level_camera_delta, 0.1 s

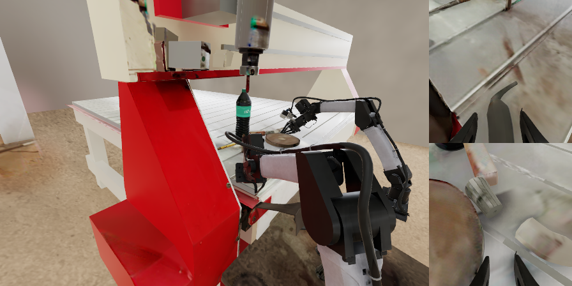R 418 391 1167, -76 64 13, 16 -1 99, 25. L 120 388 658, 0 59 81, 100 0 0, 46. Camera 605, 0 37 93, 100 0 0

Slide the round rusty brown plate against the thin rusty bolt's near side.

R502502501499502499491 L500501499500500500490
